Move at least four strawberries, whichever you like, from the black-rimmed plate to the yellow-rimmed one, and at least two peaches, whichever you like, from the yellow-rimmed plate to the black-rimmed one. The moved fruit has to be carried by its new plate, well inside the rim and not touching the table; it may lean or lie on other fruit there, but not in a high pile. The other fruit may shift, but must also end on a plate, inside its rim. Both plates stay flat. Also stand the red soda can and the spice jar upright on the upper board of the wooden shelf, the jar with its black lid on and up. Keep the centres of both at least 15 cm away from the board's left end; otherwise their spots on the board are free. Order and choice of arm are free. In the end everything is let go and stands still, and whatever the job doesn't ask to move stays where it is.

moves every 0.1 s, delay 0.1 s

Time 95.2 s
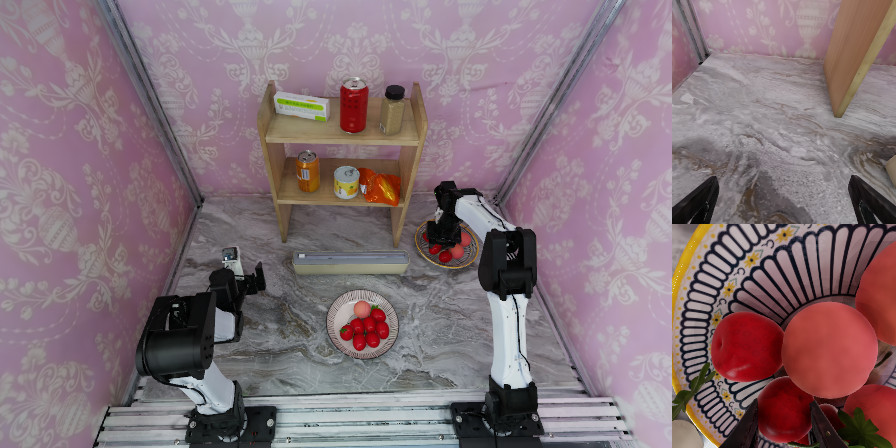C550 R584716408497599510599504487034 L439702381495537593600497506094

hold
hold
hold
hold
R500499499500500500515
R500499499500500500515
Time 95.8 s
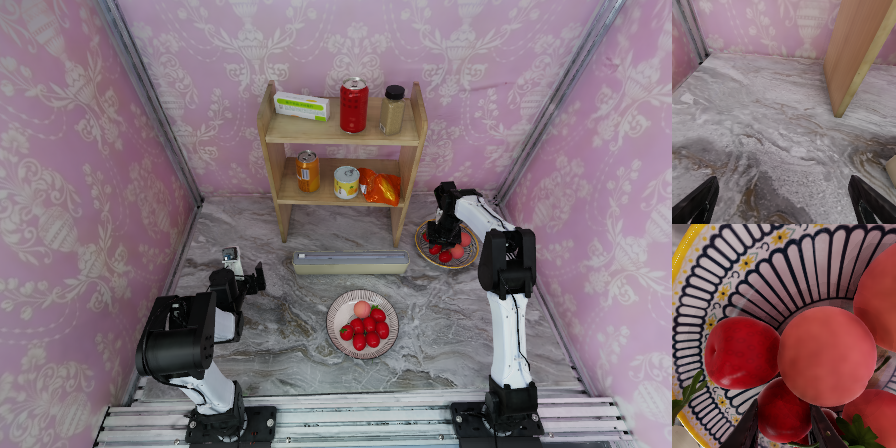C550 R584716408498599510599504487036 L439702381495537593600497506094

R500499500500500500510
R499497501
R499497501
R499497501
R500481500499504500500
R500466498498507500500
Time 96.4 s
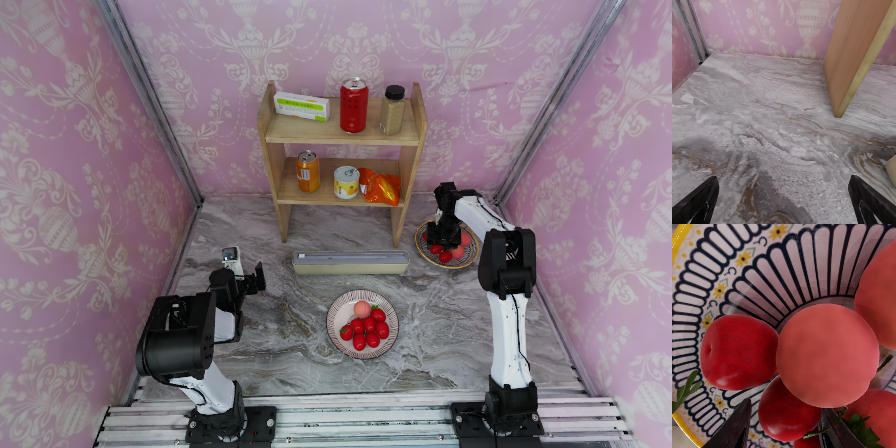C550 R584716408498599510599503487048 L439702381495537593600497506094

R514454493497513500500
R528454484493519501500
R533473478491517501500
R529486480492513501500
R518500481492508500500
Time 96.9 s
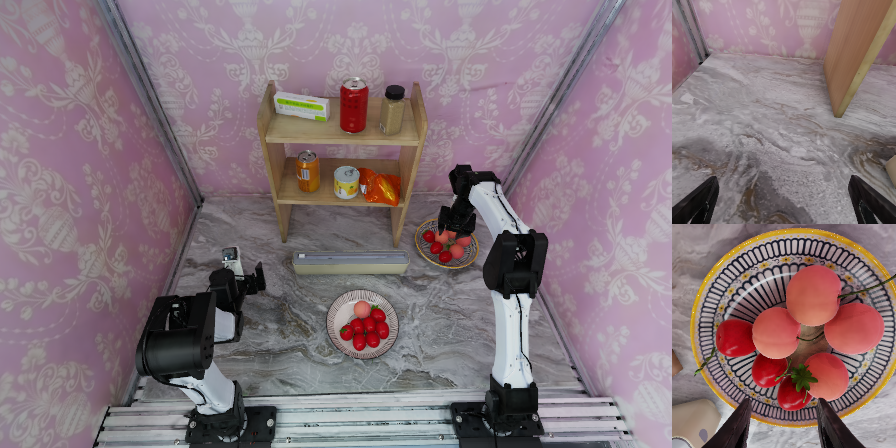C550 R592701408499599510596504471048 L439702381495537593600497506094

R509501486495505500500
R506501489496503500500
R506500491497503500500
R507497494499503500500
R509497493499504500500
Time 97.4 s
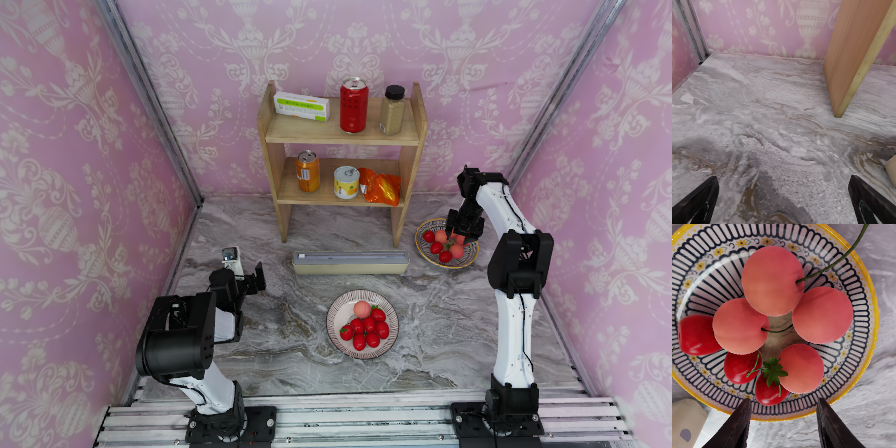C550 R597702405499600505594502466048 L439702381495537593600497506094

R508497494499503500500
R505494496
R502493498
R500493498
R500492498
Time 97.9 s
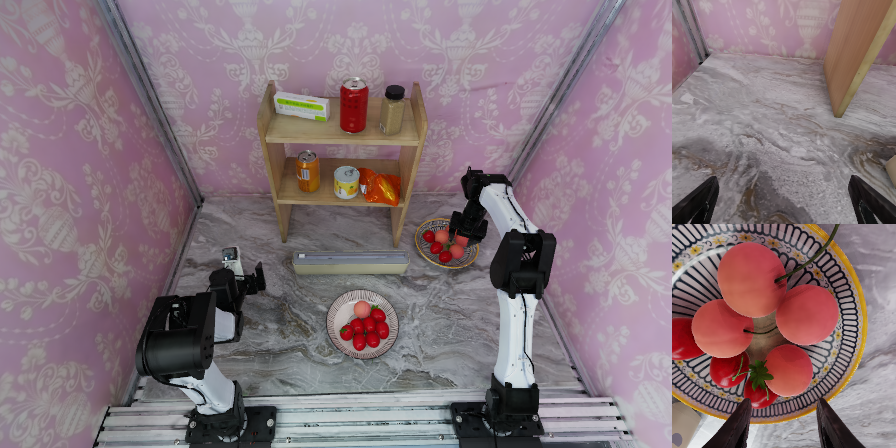C550 R599704404499600503593502464048 L439702381495537593600497506094

R500492498
R500492498
R500493498
R500493498
R500494498
R500496499
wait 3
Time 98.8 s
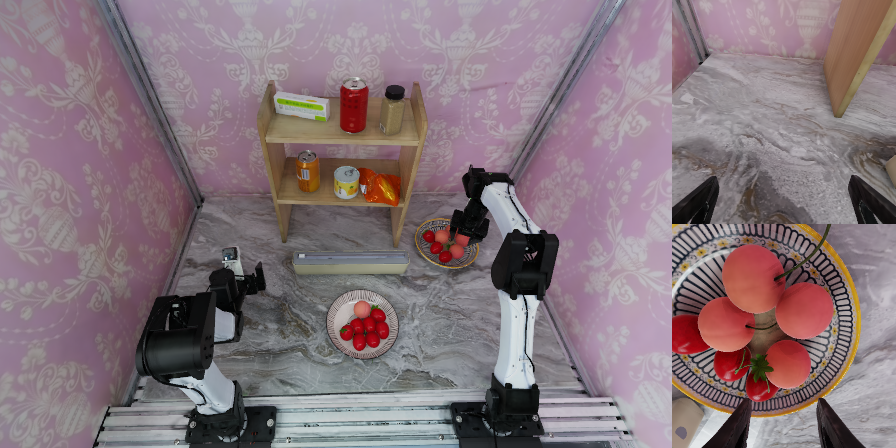C550 R599701404499600504593502463048 L439702381495537593600497506094

hold
hold
R501511500500500500512
R501520499500500500512
R502526500500500500507
R502522505
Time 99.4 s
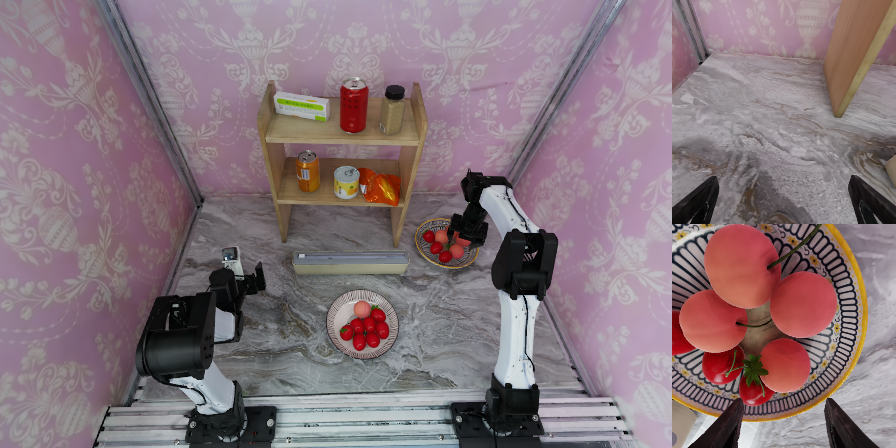C550 R599706401499600501593501463059 L439702381495537593600497506094

R502516510505500500500
R502512510505500500500
R502510509504500500500
R502508509504500500500
R501510507503500500500
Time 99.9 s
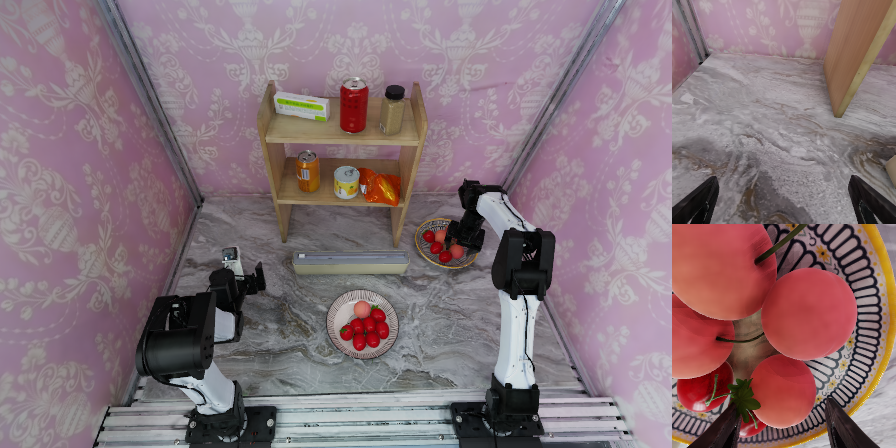C550 R599712402499600502593501463060 L439702381495537593600497506094

R501512505
R501512505
R501511505
R501509504
R501508503
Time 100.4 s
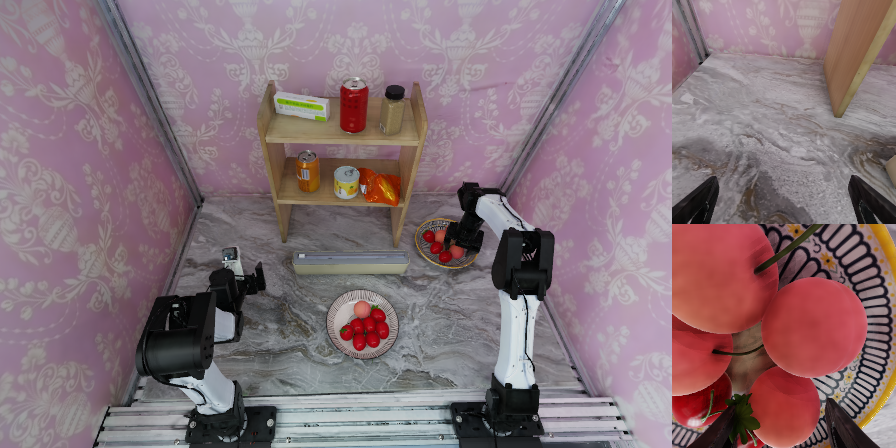C550 R599714403500600503593502463060 L439702381495537593600497506094

R501506503
R501506503
R501506503
R501506502
R500505501
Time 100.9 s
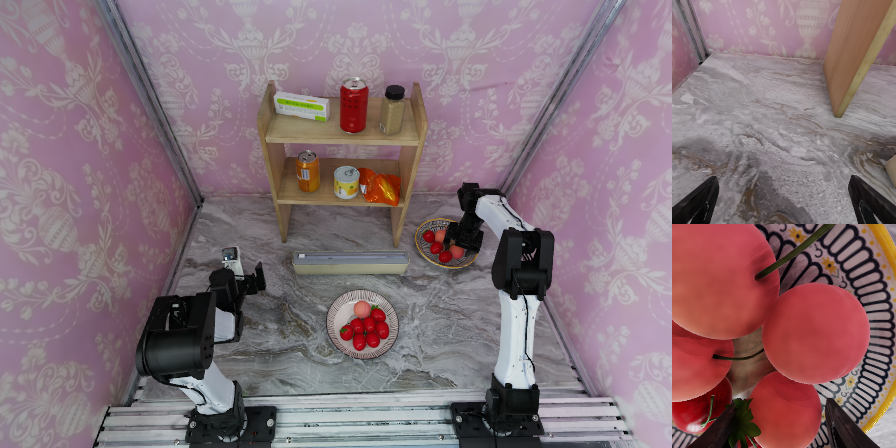C550 R599715403500600504593502463060 L439702381495537593600497506094

R500505499
R500505499
R500505499
R500503499
R499503499
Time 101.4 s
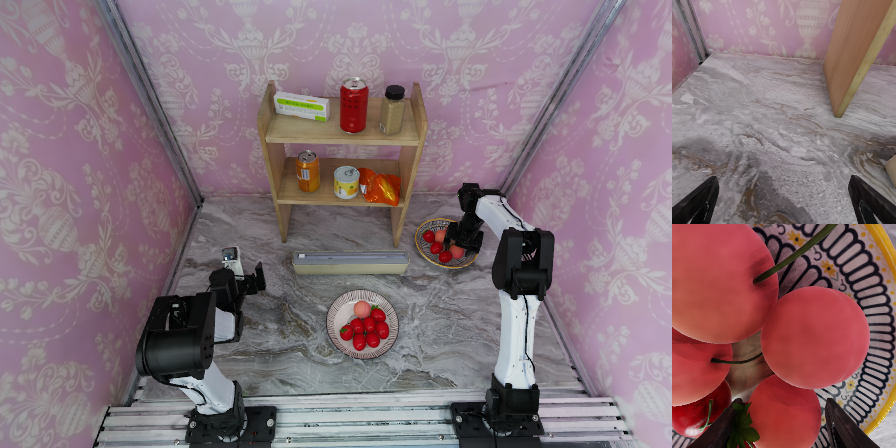C550 R600715403500600504593502463060 L439702381495537593600497506094

R499503499
R500502500
hold
hold
hold
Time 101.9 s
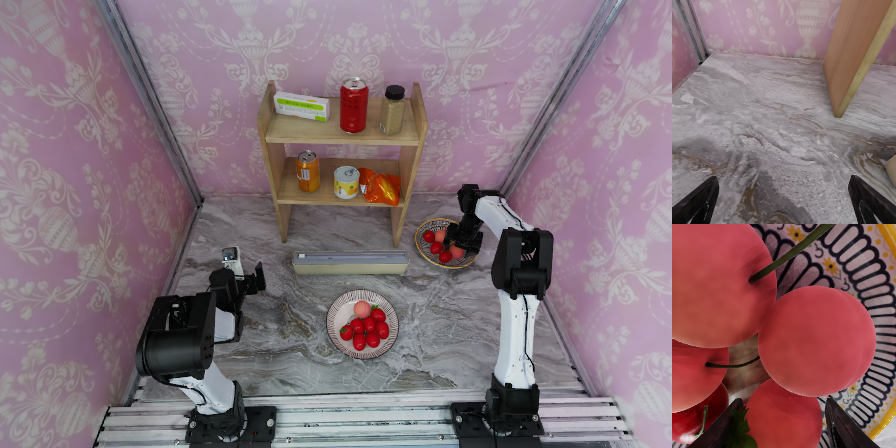C550 R600716403500600504593502463060 L439702381495537593600497506094

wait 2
R500499501501500501495
R500499501501500501495
R499499500500500500492
R499499500500500500492
R498499500500500501492
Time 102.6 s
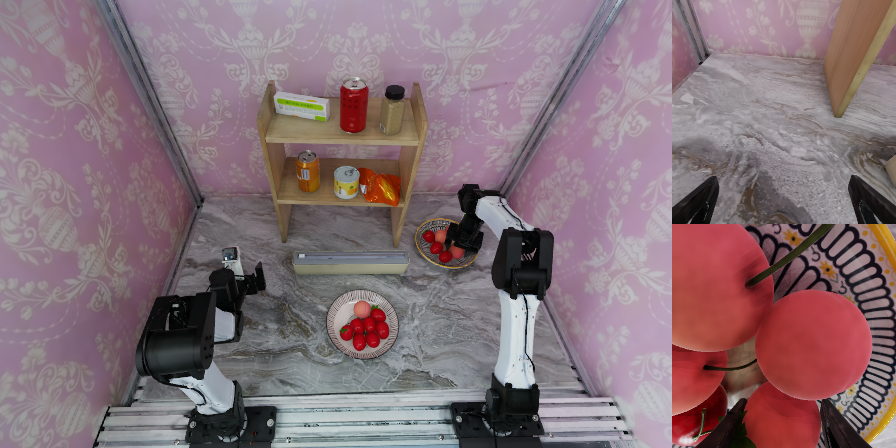C550 R600716403500600504593502462050 L439702381495537593600497506094

R498499500500500501492
R498499499500500500492
R499499500500500500492
R499499500500500500492
R498499500500499500495
